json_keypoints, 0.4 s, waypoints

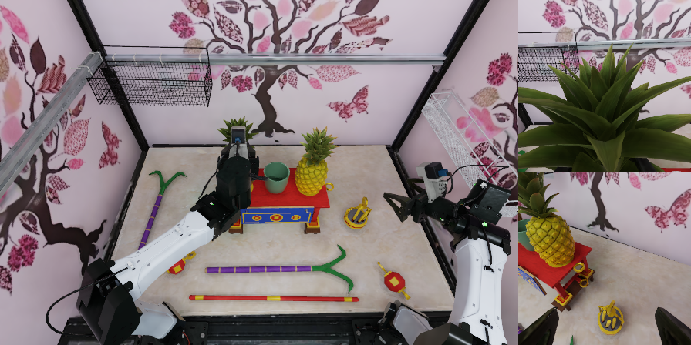R 295 -324 300, 80 49 -34, 52 -85 0, 91. L 398 113 369, 100 3 -3, 3 -100 -3, 39. Camera -118 65 880, 63 -1 -77, -1 -100 0
{"right": {"points": [198.6, -382.5, 340.8, 266.2, -276.2, 300.3, 323.9, -371.3, 300.0]}, "left": {"points": [277.8, 108.7, 372.7, 398.6, 83.1, 367.6, 396.8, 142.1, 369.6]}}

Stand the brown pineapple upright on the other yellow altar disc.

{"right": {"points": [198.7, -382.5, 340.9, 266.2, -276.1, 300.4, 324.1, -371.5, 300.1]}, "left": {"points": [278.5, 109.0, 374.5, 398.7, 101.8, 374.9, 398.2, 121.8, 374.9]}}
